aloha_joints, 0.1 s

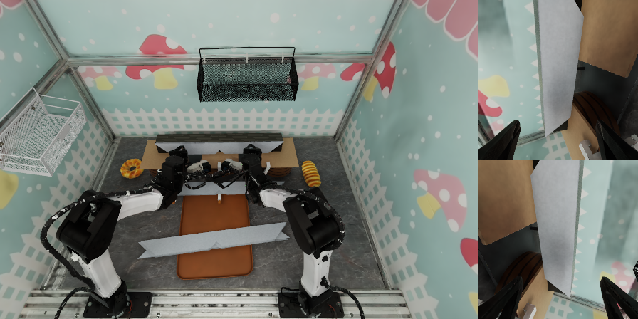R joints 27 108 61 28 24 -80, 501 -124 150, 95 2 -31, 31 0 95, 86. L joints -27 105 57 28 -25 81, 490 146 149, 95 2 -33, -33 -2 -95, 86. Camera -119 -75 894, 63 0 -78, 0 -100 0
[-0.464, 1.836, 0.994, 0.488, -0.437, 1.406, 0.93, 0.468, 1.892, 1.066, 0.492, 0.426, -1.401, 0.93]

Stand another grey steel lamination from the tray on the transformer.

[-0.487, 1.761, 1.117, 0.020, -0.410, 1.310, 0.94, 0.481, 1.795, 1.160, 0.015, 0.395, -1.312, 0.94]
